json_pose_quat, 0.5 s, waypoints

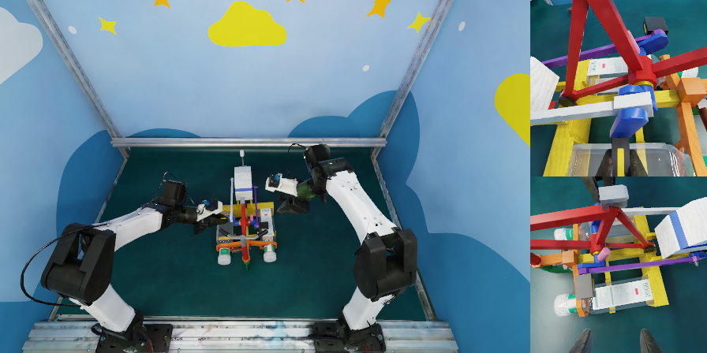R 332 -117 194, 6 65 -76, 100 -9 0, 37. L 327 76 108, 13 -86 -49, -99 -8 -13, 11. Camera -99 -61 871, 63 -1 -78, -1 -100 0
{"right": {"position": [0.332, -0.117, 0.194], "rotation": [0.234, -0.692, -0.632, -0.257], "gripper": 0.037}, "left": {"position": [0.327, 0.076, 0.108], "rotation": [0.302, 0.610, -0.609, 0.407], "gripper": 0.011}}

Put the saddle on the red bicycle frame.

{"right": {"position": [0.403, -0.169, 0.226], "rotation": [0.133, -0.859, -0.451, -0.201]}, "left": {"gripper": 0.000}}
